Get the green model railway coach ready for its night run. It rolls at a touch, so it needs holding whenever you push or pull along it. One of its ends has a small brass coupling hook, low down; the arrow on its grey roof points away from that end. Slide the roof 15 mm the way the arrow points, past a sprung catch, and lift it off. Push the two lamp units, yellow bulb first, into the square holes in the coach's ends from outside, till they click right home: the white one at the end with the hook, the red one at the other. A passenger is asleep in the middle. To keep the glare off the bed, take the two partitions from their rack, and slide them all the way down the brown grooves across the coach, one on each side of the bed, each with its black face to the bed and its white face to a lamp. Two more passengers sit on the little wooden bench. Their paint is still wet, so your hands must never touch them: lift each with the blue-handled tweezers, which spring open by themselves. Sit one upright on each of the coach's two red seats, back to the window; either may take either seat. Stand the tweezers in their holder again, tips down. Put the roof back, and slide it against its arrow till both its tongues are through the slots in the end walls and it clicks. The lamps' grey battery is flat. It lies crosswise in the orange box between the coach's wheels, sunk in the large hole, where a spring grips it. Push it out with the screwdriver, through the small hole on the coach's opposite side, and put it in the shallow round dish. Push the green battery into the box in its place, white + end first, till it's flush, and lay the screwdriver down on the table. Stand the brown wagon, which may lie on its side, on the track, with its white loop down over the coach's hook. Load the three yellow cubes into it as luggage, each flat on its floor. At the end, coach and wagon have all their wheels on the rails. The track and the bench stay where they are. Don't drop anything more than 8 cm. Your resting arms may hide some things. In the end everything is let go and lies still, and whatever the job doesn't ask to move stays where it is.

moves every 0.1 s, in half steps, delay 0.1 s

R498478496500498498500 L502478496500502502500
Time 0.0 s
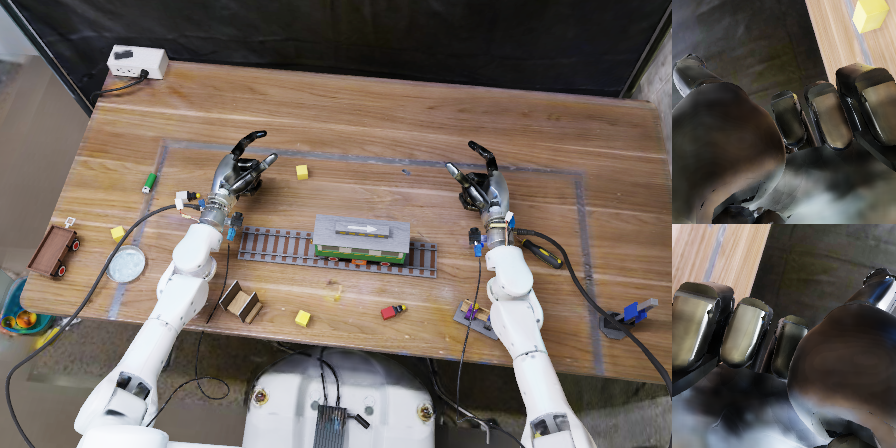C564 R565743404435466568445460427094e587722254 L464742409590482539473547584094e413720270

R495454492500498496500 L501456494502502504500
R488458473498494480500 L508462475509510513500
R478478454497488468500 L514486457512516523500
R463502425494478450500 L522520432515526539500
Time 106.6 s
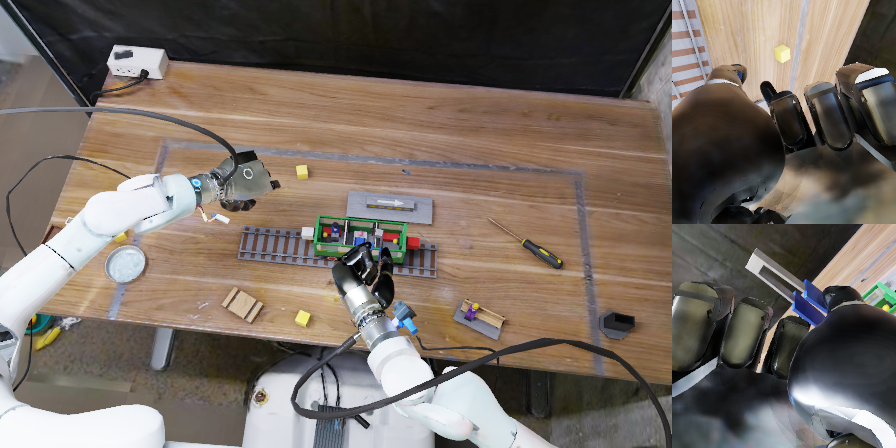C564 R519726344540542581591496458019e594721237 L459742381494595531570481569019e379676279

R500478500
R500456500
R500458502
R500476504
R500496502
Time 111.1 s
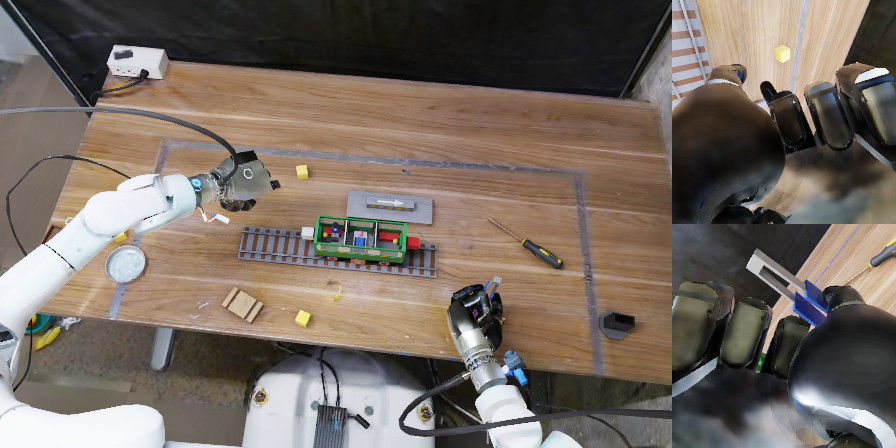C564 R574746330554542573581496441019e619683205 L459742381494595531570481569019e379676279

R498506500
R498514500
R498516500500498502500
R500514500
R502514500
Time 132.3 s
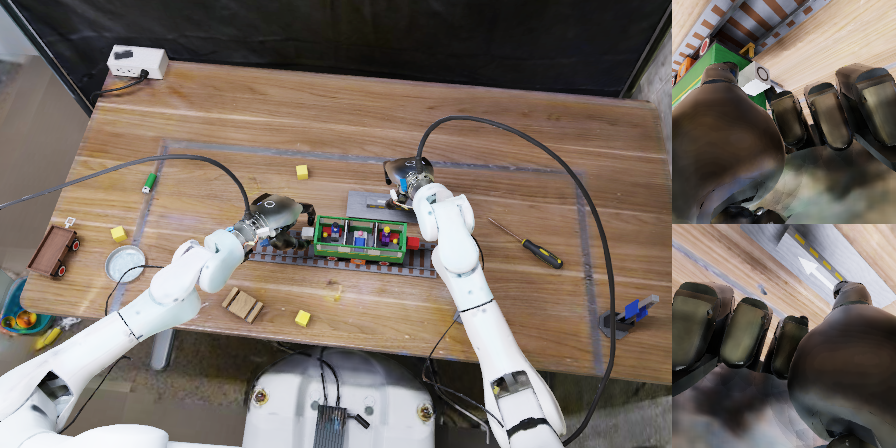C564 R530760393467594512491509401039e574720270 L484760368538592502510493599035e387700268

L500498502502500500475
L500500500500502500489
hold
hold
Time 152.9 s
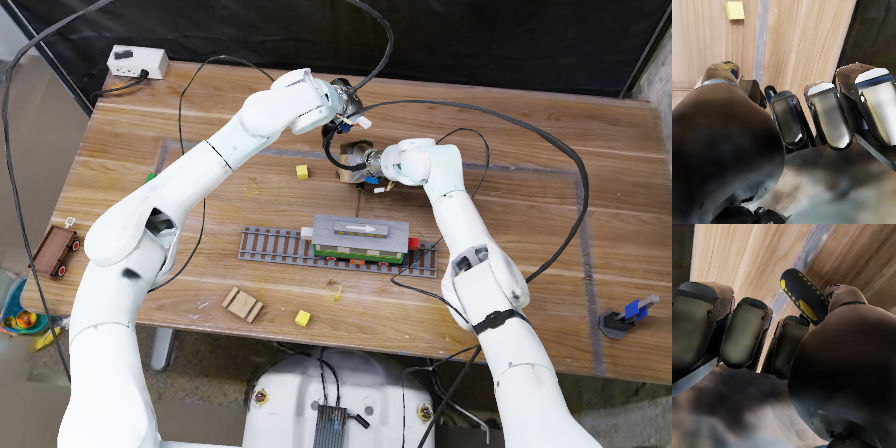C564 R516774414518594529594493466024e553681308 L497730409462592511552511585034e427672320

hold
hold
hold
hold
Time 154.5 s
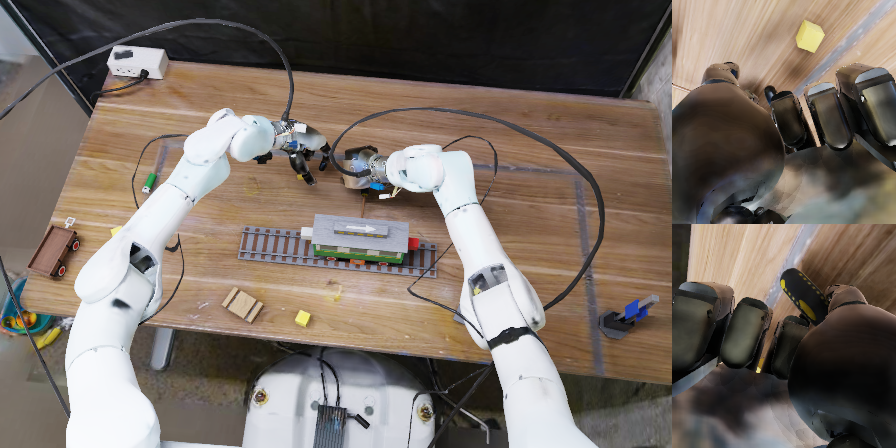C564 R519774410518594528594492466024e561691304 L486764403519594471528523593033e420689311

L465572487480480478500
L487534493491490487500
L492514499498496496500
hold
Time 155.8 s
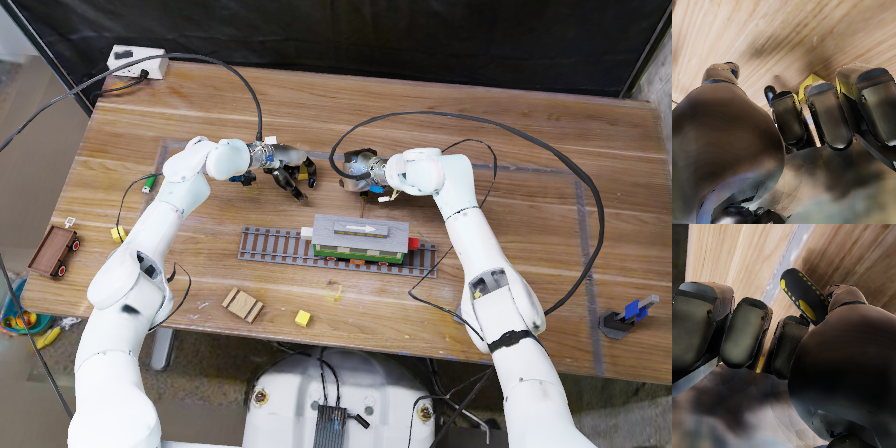C564 R518775409518594529594492466024e562692303 L482773401531589465522529593033e423692310

hold
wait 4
R499500490
R498500482
R497504484
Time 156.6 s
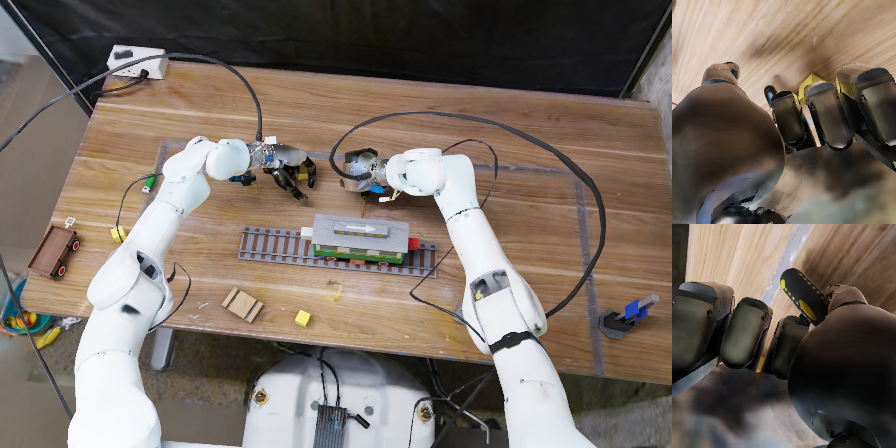C564 R518774408518594529594492466024e563694302 L482773401531589465522529593033e422692310

R499506492
hold
hold
hold
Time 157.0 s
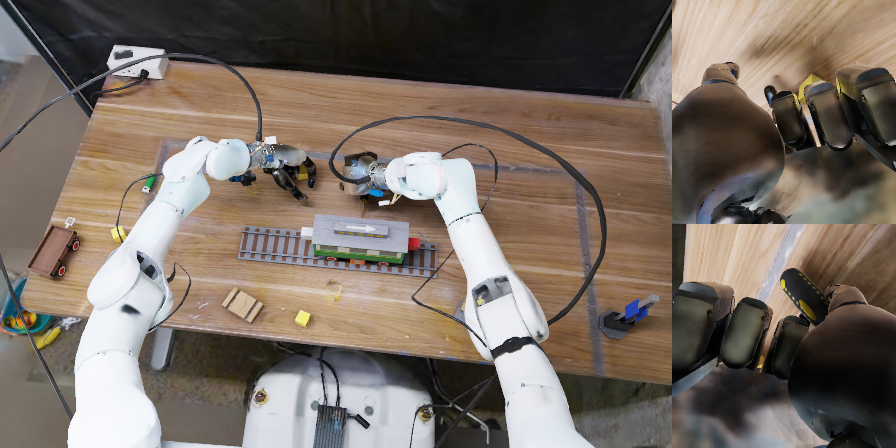C564 R518775407518594529594492466024e564696300 L482773401531589465522529593033e422692310

hold
R499500488
R498500478
R498504482
R499506490
R497506492
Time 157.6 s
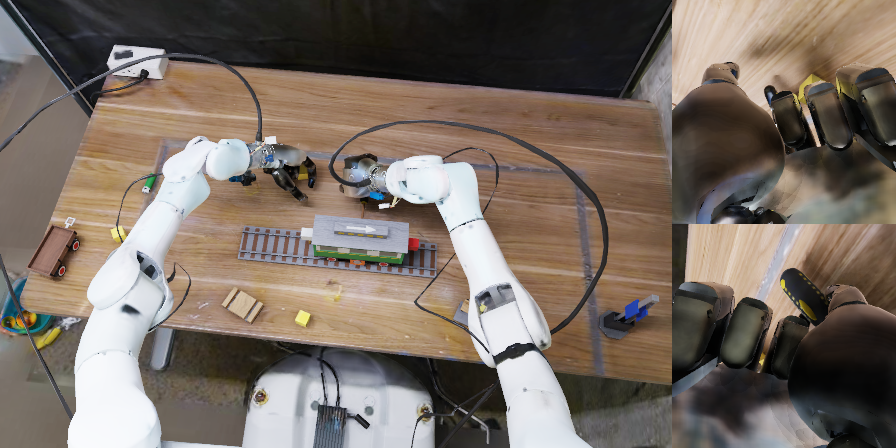C564 R518774405518594529593493465024e565698298 L482773401531589465522529593033e422692310

R497506492
R497506494
R497506494
R498504496
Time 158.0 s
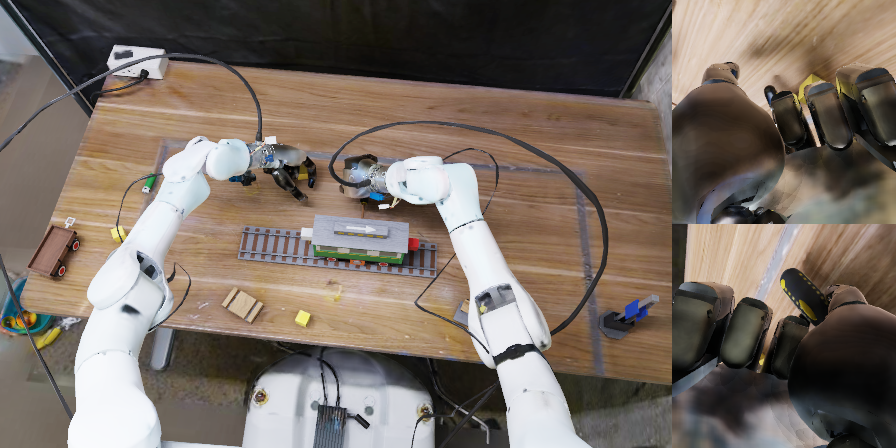C564 R518774405518594529593492465024e565698298 L482773401531589465522529593033e422692310

hold
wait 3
R499500492
R499500484
R498500482
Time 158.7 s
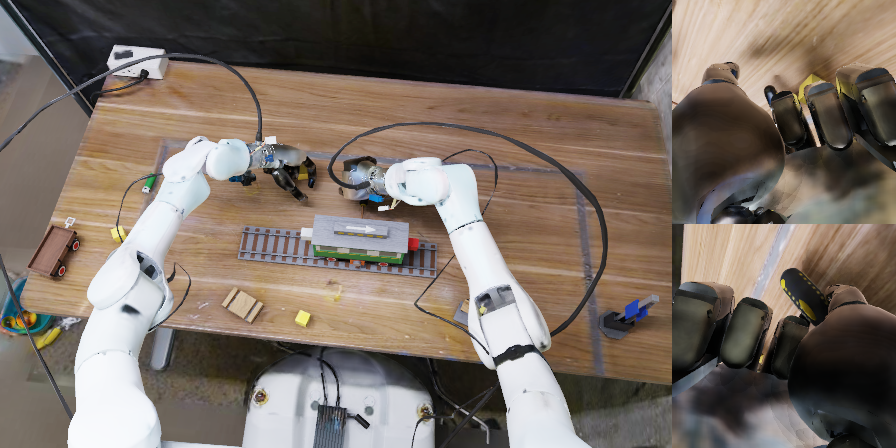C564 R517775403518594528594492466024e566699297 L482773401531589465522529593033e422692310

R503500492
R506498496
R505498494
R505498490
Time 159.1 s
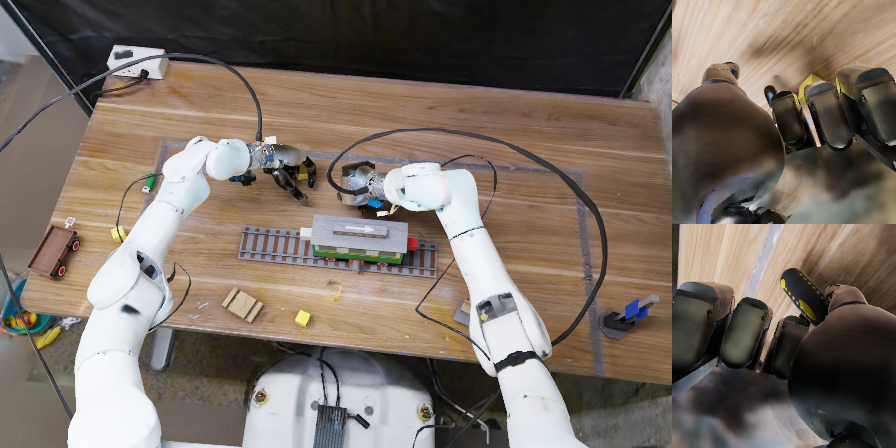C564 R517775400518594528594492466024e567702295 L482773401531589465522529593033e422692310

R505498492
R506498499
R506498503
R506498505
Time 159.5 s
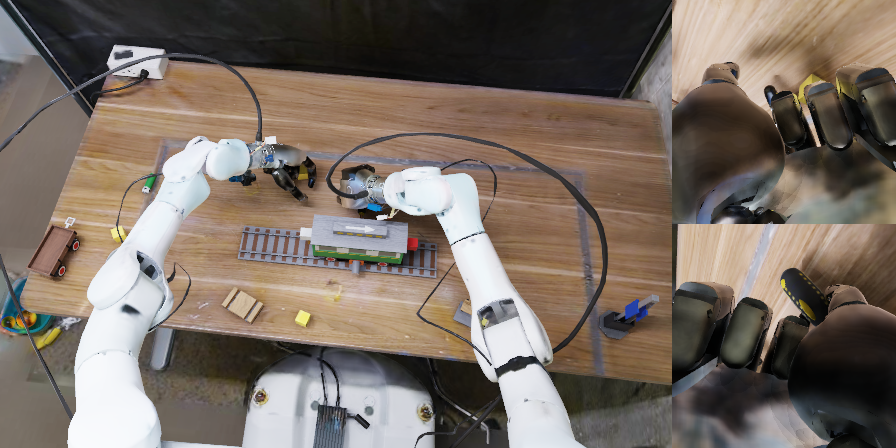C564 R517775399518594528594492466024e567703294 L482773401531589465522529593033e422692310

R506498505
R506498505
R506498503
R504498504
hold
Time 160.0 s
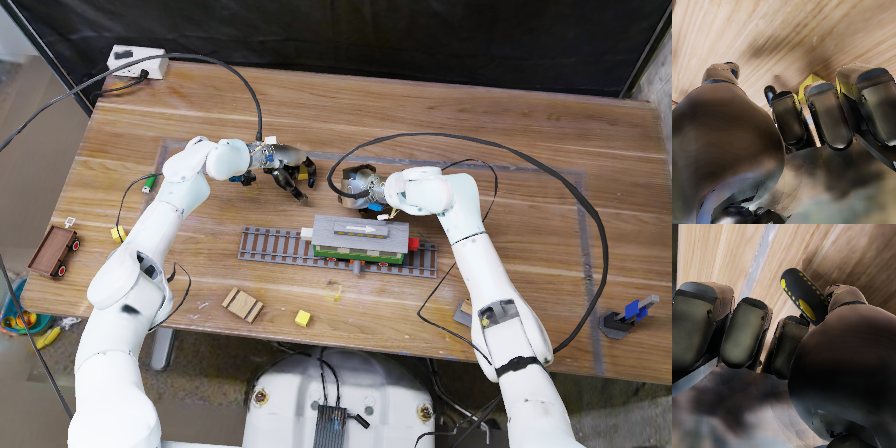C564 R517775399518594528594492466024e567703294 L482773401531589465522529593033e422692310

hold
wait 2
R502498520 L500470500
R503500540 L500440500
R505496554 L502398502
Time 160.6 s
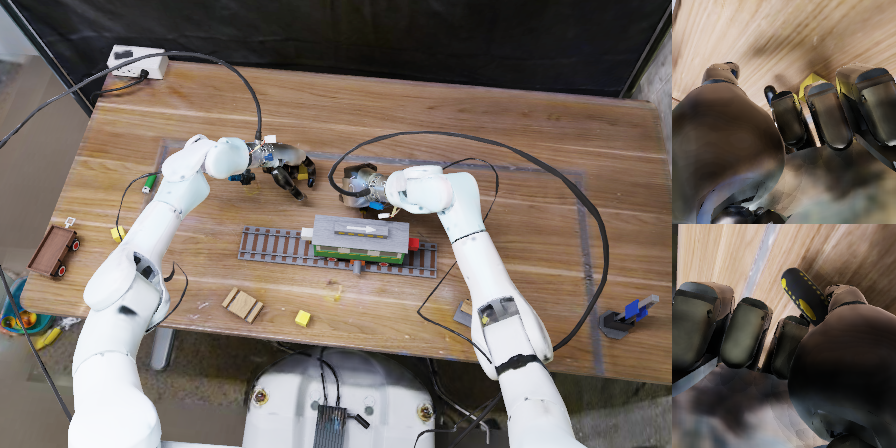C564 R519776402518594528593492465024e566700297 L481768401531589465521529593033e419691309

R501490558 L506372501
R510488547502502500490 L510370495506504501500
R519486535 L511378489512510503500
R552492518502510502490 L519412468525524506500
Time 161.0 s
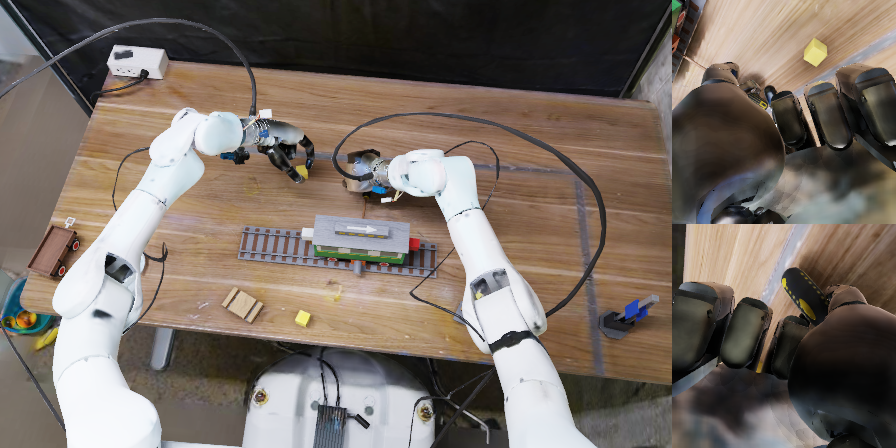C564 R521775411519594528593492464024e564693302 L482745399529590467524527593033e410689306

R581494509504516504490 L526444452533532511500
R619498504506524505490 L536480427542544517500
R638508498504526506490 L543498412548550518500
R644508496504528506490 L544504402548554518500
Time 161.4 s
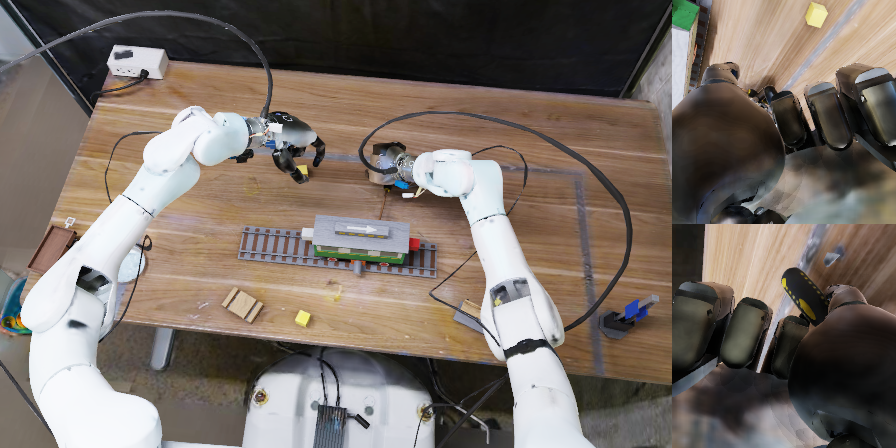C564 R540773413519594530587497452024e572696298 L487737389512599490547503588033e401688300

R643504500505528508490 L544506400548554520500
R620502500505524508490 L539504412542546517500
R602502499504520504490 L535504421533540513500
R558508499502512502490 L528506433531536513500
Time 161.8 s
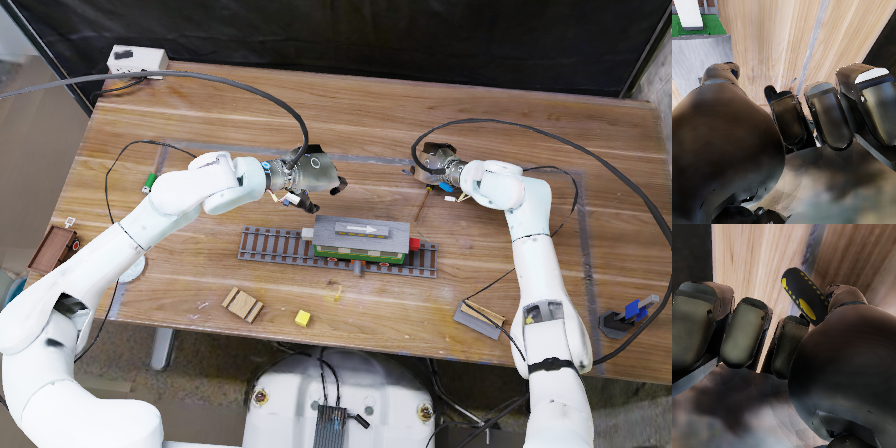C564 R564774413521593530578502438024e581700292 L494737373501598519573486566033e393688293

R530516497502506502490 L527504437529534512500
R510526497 L532504427535540515500
R502534498 L537502417544548518500
R500524496 L544504402546552518500
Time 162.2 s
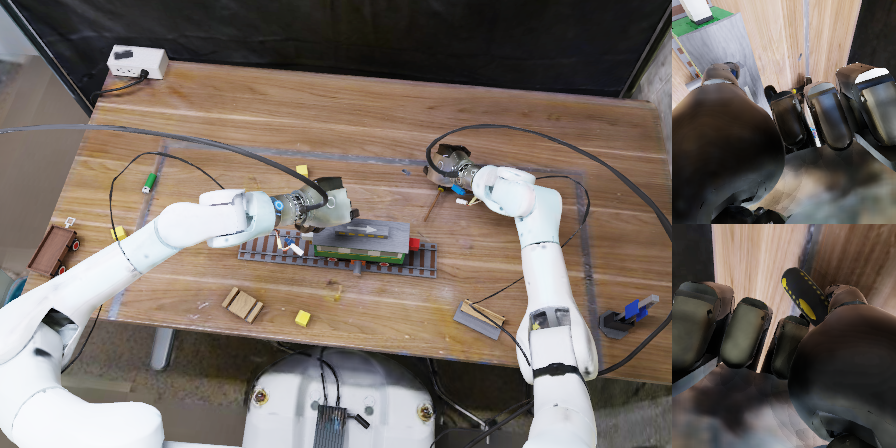C564 R569778413521593530576503435024e583701291 L499737362499589546590481539033e389687288

R494508499 L544504400548552518500
R492500501 L540512404544550516500
R492500499 L539520410537546515500
R494500499 L526554432525532512500
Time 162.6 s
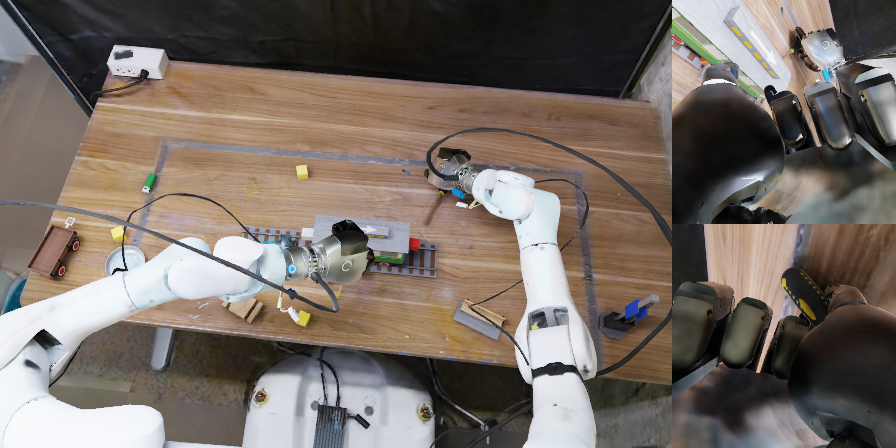C564 R569779413521593530576503435024e582701291 L506738346509568573599487500033e386688283

R494500501 L520582448515522509500
R496502498 L509616467504510504500
L506632479
L499618484494500501500
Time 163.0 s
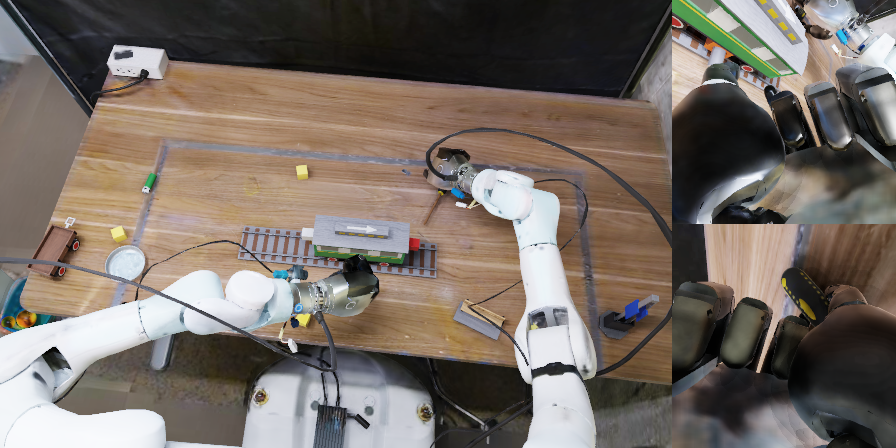C564 R569779413521593530576503435024e582701291 L509756341514561578599491489033e388694279

L499590486494500501500
L499546494
L500520496
L502502498
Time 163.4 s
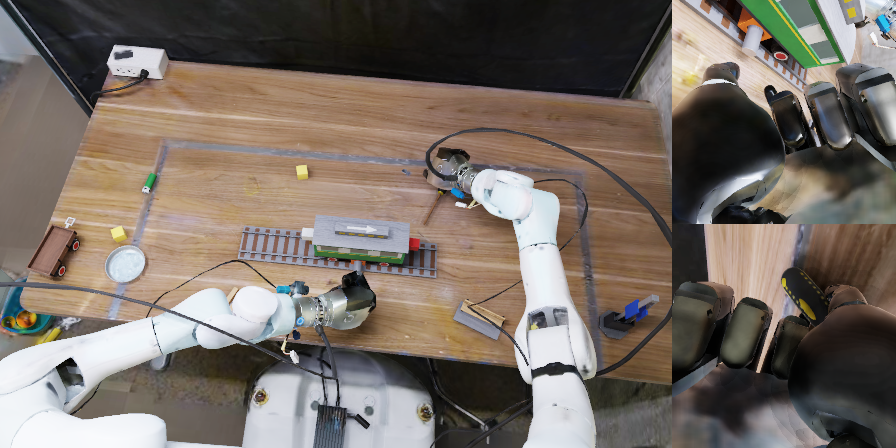C564 R569779413521593530576503435024e582701291 L508768339514563576599491489033e389699276

hold
hold
R500498500500500500524
R500496500500500500524
R502496502500500500514
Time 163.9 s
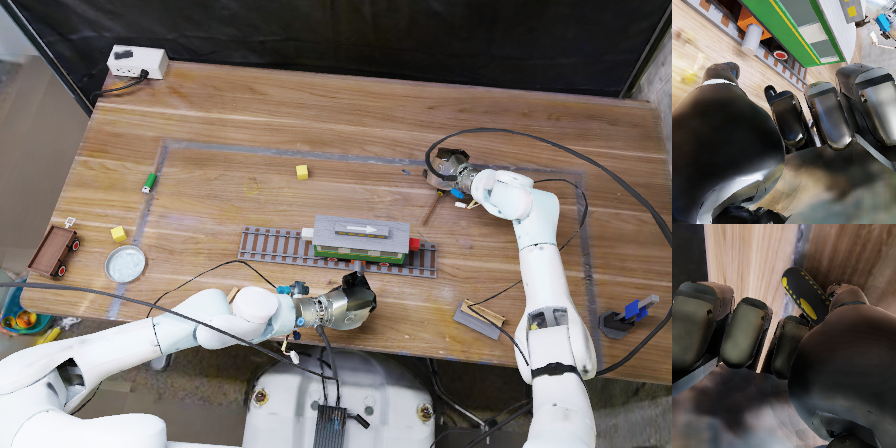C564 R568778413521593530577504436040e582701291 L509768339514563576599491489033e390699276

hold
R504500500
hold
hold
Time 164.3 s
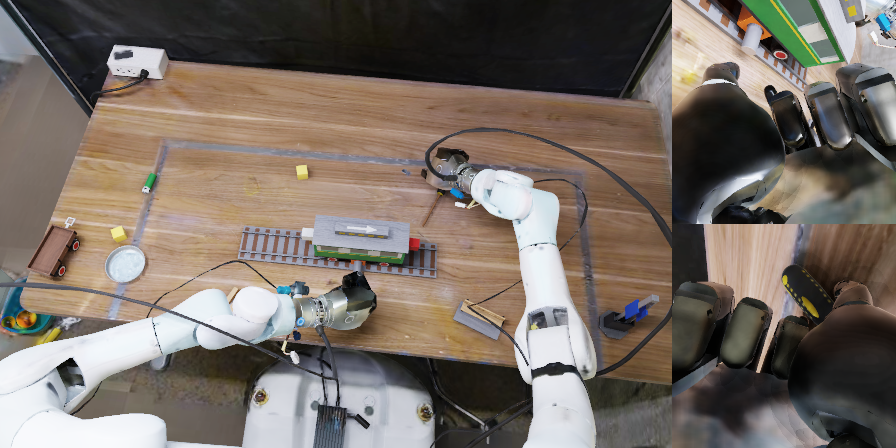C564 R568778413521593530577504436041e583701291 L509768339514563576599491489033e390699277

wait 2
R502480500 L504510520
R502462500 L507518538502500500500
R502458502 L504520550
R504470500 L504516544504500502500
R502482498 L503512538
